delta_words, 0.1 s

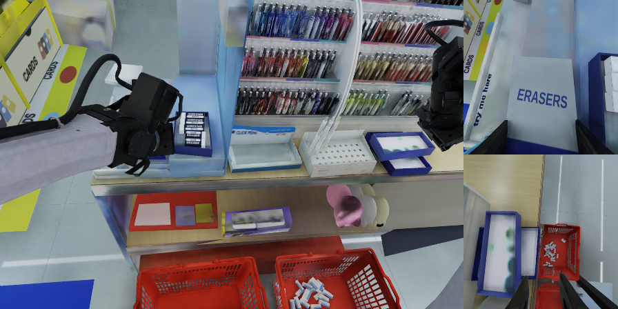R 522 408 430, 55 83 10, 21 -2 -98, 29. L -135 462 418, -13 72 68, 98 0 19, 66. Camera 553, 8 76 65, 99 -11 0

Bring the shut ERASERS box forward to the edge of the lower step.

R right 0 tipaway 0 open 1 L down 19 near 1 tipnear 2 tipleft 1 close 11
